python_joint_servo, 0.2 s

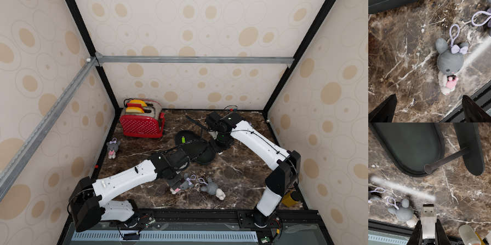R joints 38 102 100 -86 7 14, 277 -119 194, 11 -6 -99, 39 -92 9, 16. L joints -54 73 56 -58 -8 -1, 169 112 125, 26 -13 -96, -77 -63 -12, 88. Camera -139 71 893, 65 -1 -76, 0 -100 2
right.servo_j([0.656, 1.774, 1.749, -1.492, 0.114, 0.239])
right.gripper.move(0.016)
left.servo_j([-0.934, 1.273, 0.972, -1.013, -0.131, -0.016])
left.gripper.move(0.088)

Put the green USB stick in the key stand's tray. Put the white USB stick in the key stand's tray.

right.servo_j([0.736, 1.903, 1.821, -1.451, 0.172, 0.318])
right.gripper.move(0.001)
left.servo_j([-1.051, 1.370, 0.998, -1.047, -0.163, -0.056])
